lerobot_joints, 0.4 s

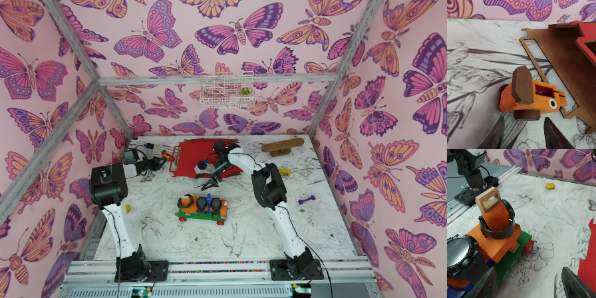R joints 31 140 119 -61 -64 -81, 338 86 118, -43 79 -43, 88 47 -3, 69. L joints 15 131 77 10 43 14, 539 329 28, 68 -52 -51, -44 -85 29, 43. Camera -107 -27 906, 63 0 -77, -1 -100 -1
{"right_j1.pos": 31.4, "right_j2.pos": 139.9, "right_j3.pos": 118.6, "right_j4.pos": -61.5, "right_j5.pos": -64.0, "right_j6.pos": -80.9, "right_grip.pos": 74, "left_j1.pos": 14.5, "left_j2.pos": 131.4, "left_j3.pos": 77.3, "left_j4.pos": 9.6, "left_j5.pos": 42.9, "left_j6.pos": 14.3, "left_grip.pos": 46}

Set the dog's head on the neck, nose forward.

{"right_j1.pos": 31.5, "right_j2.pos": 138.8, "right_j3.pos": 119.1, "right_j4.pos": -61.5, "right_j5.pos": -65.0, "right_j6.pos": -80.5, "right_grip.pos": 76, "left_j1.pos": 14.5, "left_j2.pos": 131.8, "left_j3.pos": 78.0, "left_j4.pos": 9.3, "left_j5.pos": 43.1, "left_j6.pos": 14.5, "left_grip.pos": 46}
